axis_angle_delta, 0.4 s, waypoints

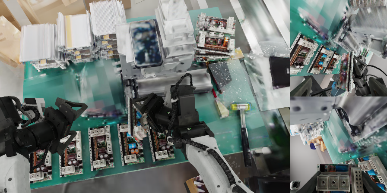R 324 -44 119, 57 62 -55, -42 -36 -83, 62. L 285 131 206, 45 -58 -68, 47 -50 73, 92. Camera 62 -15 802, 40 -7 -91, -16 -99 0

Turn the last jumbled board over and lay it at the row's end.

right position: 0.3 -7.5 -1.8; rotation: -0.91 -0.36 0.18 31.7; gripper: 4.7
left position: -0.3 4.3 1.8; rotation: 0.89 -0.27 -0.38 31.7; gripper: 9.4
